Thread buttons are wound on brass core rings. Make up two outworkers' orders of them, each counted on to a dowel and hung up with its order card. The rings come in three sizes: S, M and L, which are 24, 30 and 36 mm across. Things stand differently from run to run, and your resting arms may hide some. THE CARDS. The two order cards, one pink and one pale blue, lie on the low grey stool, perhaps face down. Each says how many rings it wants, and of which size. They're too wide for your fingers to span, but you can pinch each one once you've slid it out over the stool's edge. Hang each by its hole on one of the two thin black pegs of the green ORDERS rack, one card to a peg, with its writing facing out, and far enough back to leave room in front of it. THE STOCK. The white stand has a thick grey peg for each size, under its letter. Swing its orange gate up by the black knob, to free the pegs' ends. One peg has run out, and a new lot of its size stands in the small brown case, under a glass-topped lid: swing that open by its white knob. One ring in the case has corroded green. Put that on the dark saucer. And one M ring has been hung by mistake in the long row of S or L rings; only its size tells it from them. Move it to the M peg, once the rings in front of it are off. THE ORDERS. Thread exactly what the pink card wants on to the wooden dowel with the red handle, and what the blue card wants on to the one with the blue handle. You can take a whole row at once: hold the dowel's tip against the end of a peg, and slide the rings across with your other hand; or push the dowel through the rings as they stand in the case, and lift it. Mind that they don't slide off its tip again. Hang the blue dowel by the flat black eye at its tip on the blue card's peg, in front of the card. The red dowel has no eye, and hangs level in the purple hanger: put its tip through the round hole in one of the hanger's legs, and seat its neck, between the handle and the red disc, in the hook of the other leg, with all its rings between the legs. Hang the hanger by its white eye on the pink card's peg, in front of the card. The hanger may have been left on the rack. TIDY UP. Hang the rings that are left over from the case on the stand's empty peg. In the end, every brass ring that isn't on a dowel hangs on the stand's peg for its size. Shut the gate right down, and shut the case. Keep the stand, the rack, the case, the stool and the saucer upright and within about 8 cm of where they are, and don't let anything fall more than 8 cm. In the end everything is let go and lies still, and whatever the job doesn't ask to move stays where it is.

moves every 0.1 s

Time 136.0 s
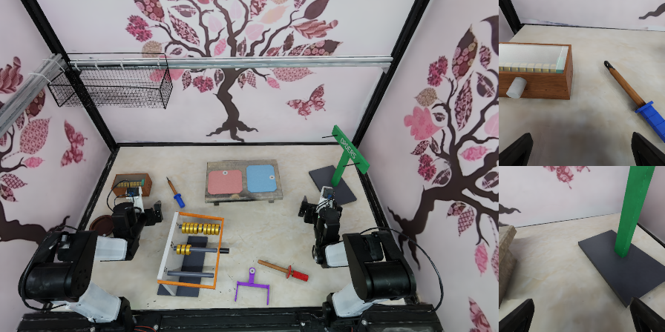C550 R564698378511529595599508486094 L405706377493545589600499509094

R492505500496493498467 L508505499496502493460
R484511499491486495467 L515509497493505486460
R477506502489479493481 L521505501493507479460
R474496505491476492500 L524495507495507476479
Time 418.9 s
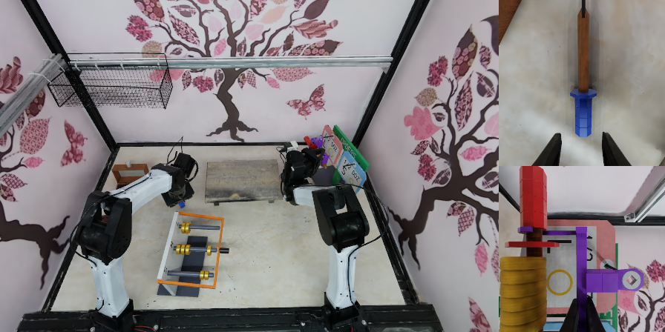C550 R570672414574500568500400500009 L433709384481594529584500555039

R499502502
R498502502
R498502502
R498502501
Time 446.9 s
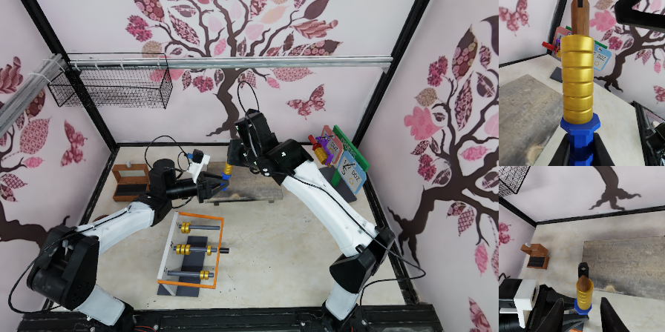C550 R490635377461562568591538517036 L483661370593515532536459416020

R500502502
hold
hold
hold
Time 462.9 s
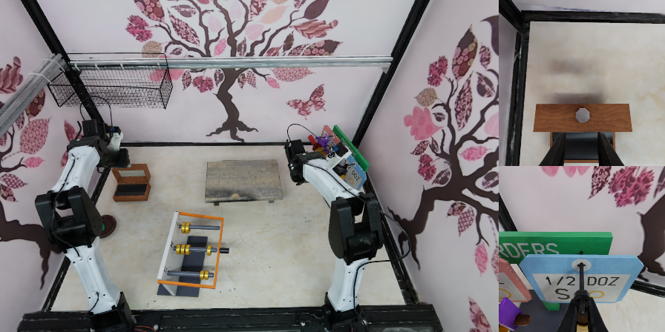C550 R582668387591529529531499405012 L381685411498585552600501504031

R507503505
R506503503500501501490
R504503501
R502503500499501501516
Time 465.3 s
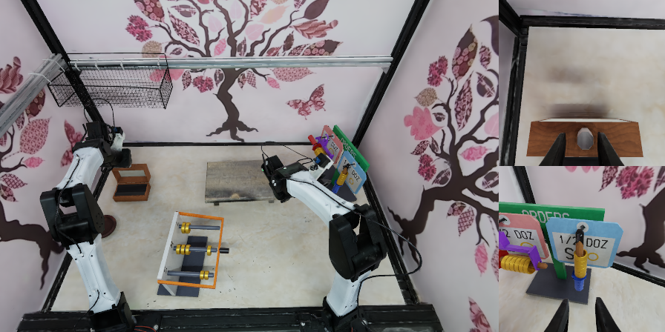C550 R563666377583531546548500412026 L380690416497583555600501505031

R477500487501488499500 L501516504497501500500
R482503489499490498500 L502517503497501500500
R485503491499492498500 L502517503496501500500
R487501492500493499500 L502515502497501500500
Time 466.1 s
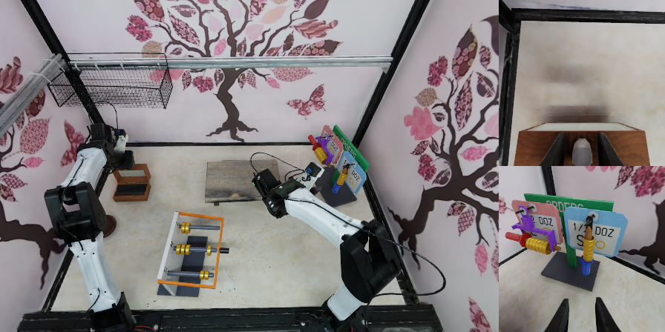C550 R555667371575530558561501421026 L380694417498585553600500504031

R493503494499496498500
R494501494499497499500
R496501495 L499500499499500501495
R497500497 L499500498499500500495
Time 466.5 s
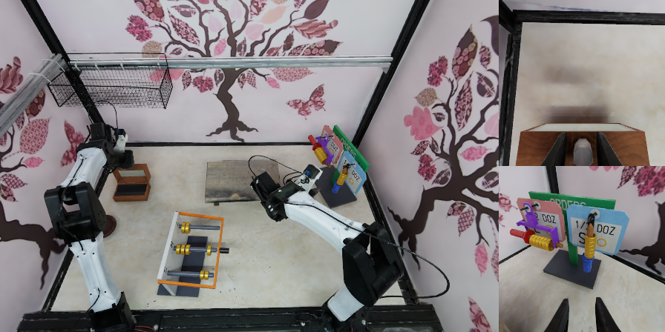C550 R554667370574530560563501422026 L380693417497585553600500504028

R499502498 L499501498499500500495
R499502498 L500502498499500500495
R499502498 L500502498499500500495
R499501498 L500502498499500500495
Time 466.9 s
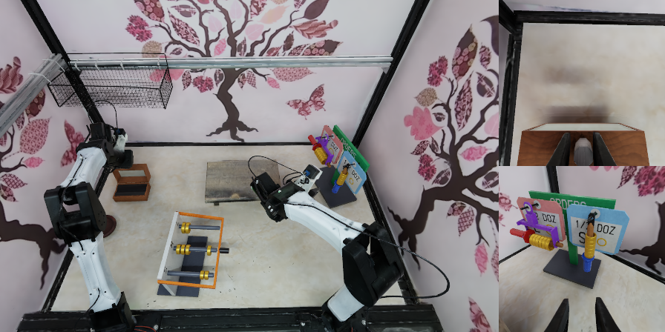C550 R554667369574530561563501423026 L380693417497585553600501504021

R499501498 L500502498499500500495
L500502499499500500495
L500502499499500500495
L499502499500500500495
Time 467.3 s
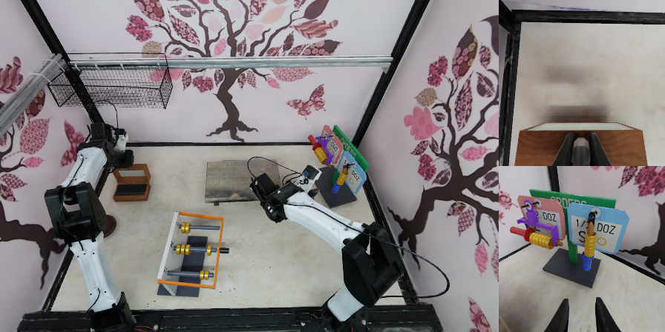C550 R554667369574530561564499423026 L381693417498585553600500504015

L499501499500499500495
L499501499500500500495
L500501499500500500495
L500501499500500500508
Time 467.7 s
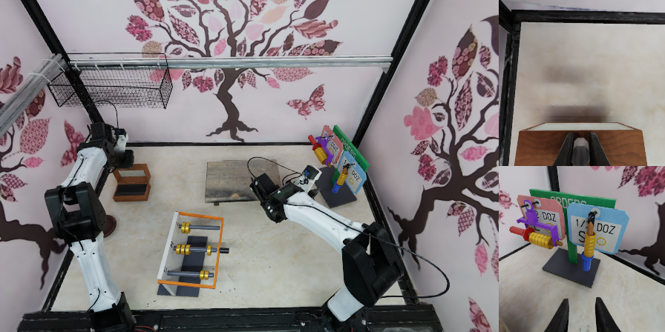C550 R554667369574530561564499423026 L381693417498585553600500504015

hold
hold
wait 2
L498497499503500500500
L496492499506500501500
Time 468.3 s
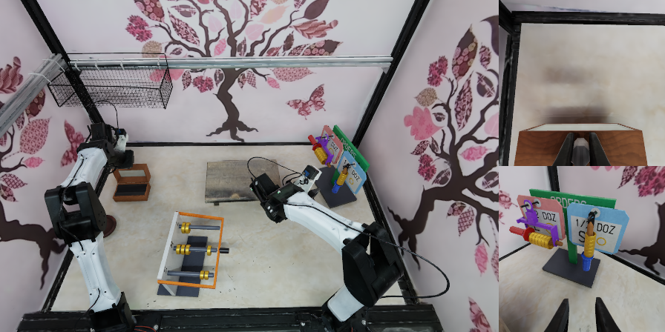C550 R554667369574530561564499423026 L381693417498584554600501503015

L497489492508500501500
L497487485509500501500
L497487478509500501500
L498487474508500500500
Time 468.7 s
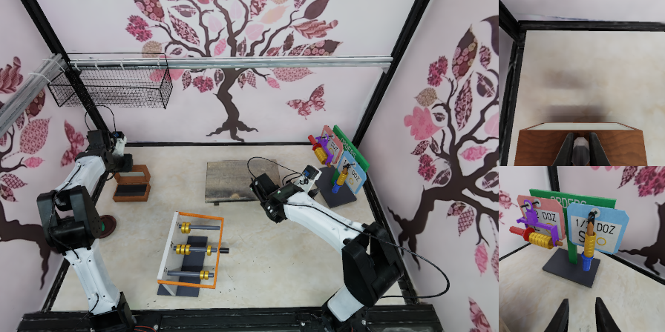C550 R554667369574530561564499423026 L381692413498578562600501503015

L498489472508500500500
L498491472507500501500
L498494473508500501500
L498496475508500501500
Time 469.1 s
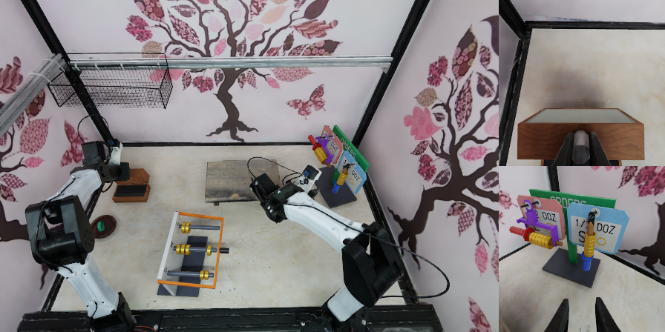C550 R554667369574530561564499423026 L381692405497573568600501503015

L498499476508500501500
L498501477508500501500
L498504478508500501500
L498506479508500501500
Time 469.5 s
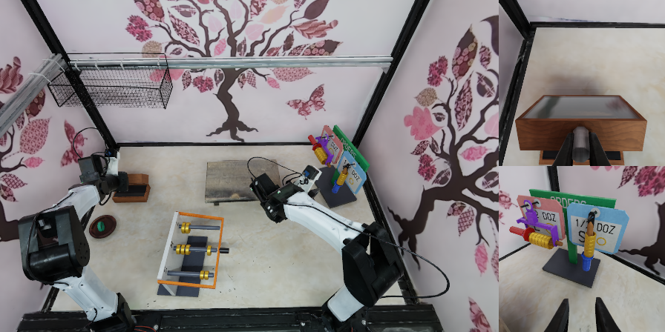C550 R554667369574530561564499423026 L382694397497567574600501503015

L497508481509500501500
L497510483509500501500
L498516483508500501500
L498521483507500501500
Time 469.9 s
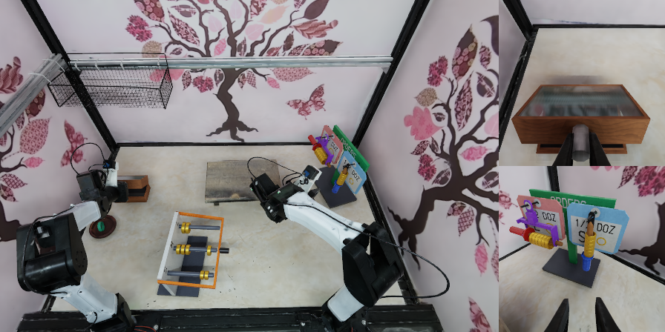C550 R554667369574530561564499423026 L382698391497559580600502503015

L498521486506500500500
L498521490505500500500
L498519494504500500500
L498518497
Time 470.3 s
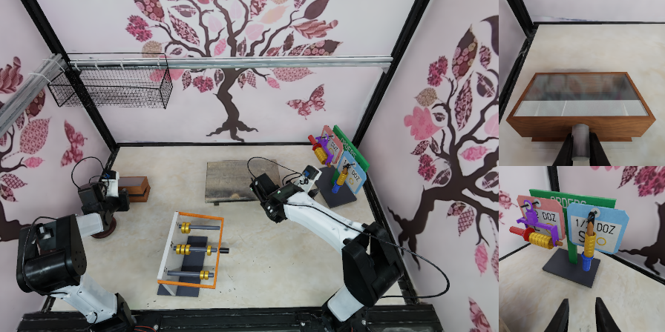C550 R554667369574530561564499423026 L382703387497555584600502503015

L498520496500499500500
L499518497
L499516498
L498512500
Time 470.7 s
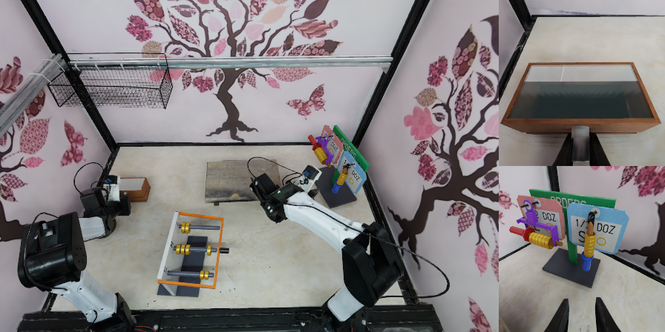C550 R554667369574530561564499423026 L382707386497555583600502503015

L498512500
L498513500
L498510501
L498508501499499499500
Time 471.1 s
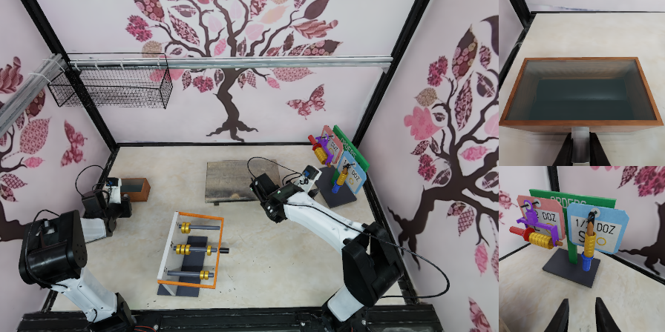C550 R554667369574530561564499423026 L382710385496555583600502503015

L499511500
L499511499
L499510499
L499510499497499499500
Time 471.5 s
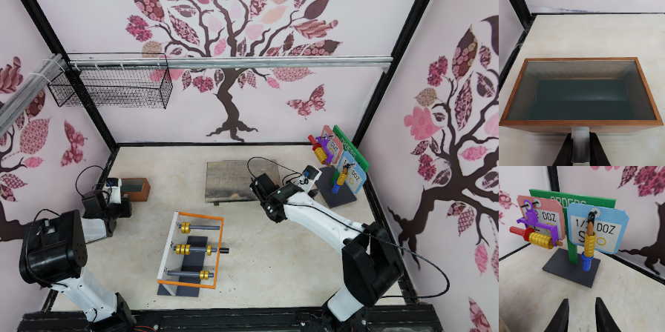C550 R554667369574530561564499423026 L382710385496555584600502503015

L499511499497499498500
L499511499497499498519
L499510499497499498519
L499508499498500499512
